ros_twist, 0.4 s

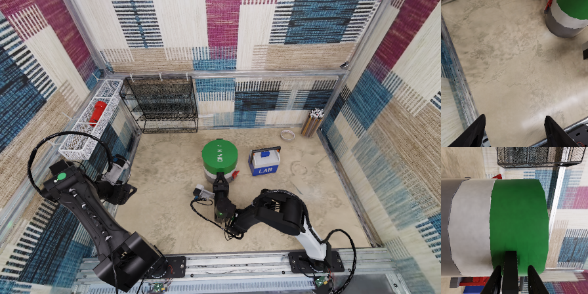R 326 58 128, 100 0 3, -3 -2 100, 29. L 218 397 261, 52 -24 -82, -43 -90 0, 66. Camera -113 60 882, 63 -1 -78, -3 -100 -1

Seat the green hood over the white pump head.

right_twist: {linear: {x: -0.038, y: 0.000, z: 0.001}, angular: {x: 0.00, y: 0.02, z: -0.02}}
right_gripper: {position: 0.030}
left_twist: {linear: {x: 0.000, y: 0.000, z: 0.000}, angular: {x: 0.00, y: 0.00, z: 0.00}}
left_gripper: {position: 0.067}
